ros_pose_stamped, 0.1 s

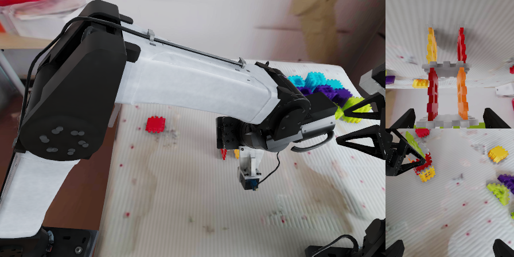R 233 -295 168, 38 66 -64, 87 -50 -1, 94. L 255 -75 104, 66 12 -74, -16 99 2, 73. Camera -99 22 501, 67 1 -75, 5 -100 3
right_pose: {position: {x: 0.2327, y: -0.2947, z: 0.1680}, orientation: {x: -0.786, y: -0.452, z: -0.364, w: 0.213}}
right_gripper: {position: 0.0938}
left_pose: {position: {x: 0.2555, y: -0.0751, z: 0.1042}, orientation: {x: -0.072, y: 0.929, z: 0.039, w: 0.360}}
left_gripper: {position: 0.0727}

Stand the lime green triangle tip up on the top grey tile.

right_pose: {position: {x: 0.2326, y: -0.2945, z: 0.1677}, orientation: {x: -0.786, y: -0.452, z: -0.363, w: 0.214}}
right_gripper: {position: 0.0946}
left_pose: {position: {x: 0.2553, y: -0.0761, z: 0.1047}, orientation: {x: -0.069, y: 0.930, z: 0.035, w: 0.360}}
left_gripper: {position: 0.0321}
